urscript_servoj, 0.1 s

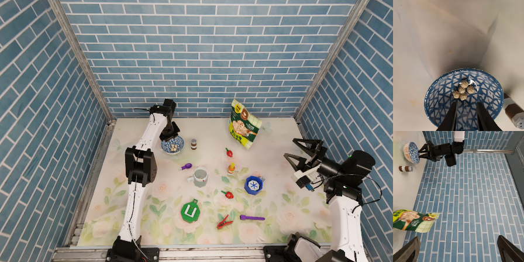R joints -31 56 44 6 -82 -99, 279 -276 333, 63 78 -2, -2 3 100, 91. L joints -13 145 144 -77 0 -44, 517 187 84, 18 -5 -98, 50 -85 13, 26. Camera -112 71 916, 63 -2 -77, -2 -100 1
servoj([-0.5403, 0.9834, 0.7631, 0.1035, -1.4307, -1.7288]) # right
rq_move(0) # right
servoj([-0.2215, 2.5388, 2.5081, -1.3490, 0.0020, -0.7656]) # left
rq_move(183) # left

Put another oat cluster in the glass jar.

servoj([-0.2246, 2.5499, 2.5140, -1.3532, -0.0007, -0.7649]) # left
rq_move(180) # left
